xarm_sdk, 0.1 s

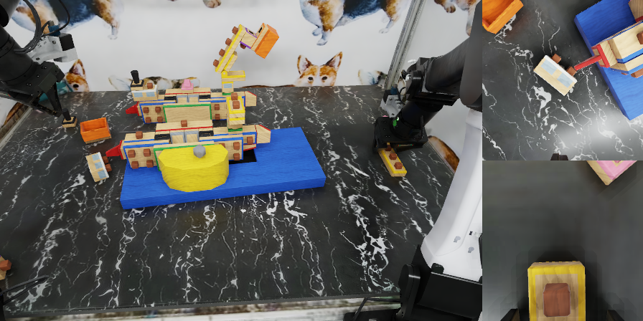R 416 -432 14, 37 -1 -93, -5 -100 0, 55. L 345 278 196, 27 -17 -95, -41 -91 5, 0. Camera -158 -35 505, 74 -4 -67, -6 -100 0
right.set_servo_cartesian([416.4, -432.3, 14.2, -179.8, -21.8, -2.8])
right.set_gripper_position(505)
left.set_servo_cartesian([345.0, 278.5, 195.5, 177.3, -18.4, -23.5])
left.set_gripper_position(0)

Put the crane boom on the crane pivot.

right.set_servo_cartesian([416.4, -432.4, 14.2, -179.8, -21.8, -2.8])
right.set_gripper_position(478)
left.set_servo_cartesian([345.0, 278.6, 195.5, 177.3, -18.4, -23.4])
